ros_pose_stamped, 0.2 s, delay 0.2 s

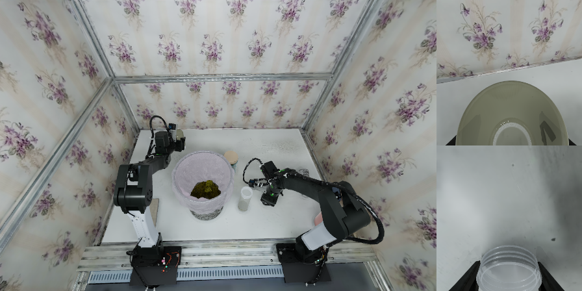R 242 -205 23, 9 3 -100, 88 -47 6, 57. L 544 256 149, 90 -22 -39, -23 -97 2, 63. Camera -127 53 878, 64 -2 -77, -2 -100 0
right_pose: {position: {x: 0.2423, y: -0.2050, z: 0.0226}, orientation: {x: 0.857, y: 0.513, z: 0.047, w: 0.009}}
right_gripper: {position: 0.0571}
left_pose: {position: {x: 0.5441, y: 0.2562, z: 0.1486}, orientation: {x: 0.827, y: -0.092, z: 0.549, w: 0.072}}
left_gripper: {position: 0.0629}

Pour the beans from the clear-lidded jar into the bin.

right_pose: {position: {x: 0.2218, y: -0.2130, z: 0.0139}, orientation: {x: 0.862, y: 0.508, z: 0.003, w: -0.002}}
right_gripper: {position: 0.0395}
left_pose: {position: {x: 0.5495, y: 0.2605, z: 0.1069}, orientation: {x: 0.819, y: -0.101, z: 0.561, w: 0.068}}
left_gripper: {position: 0.0429}
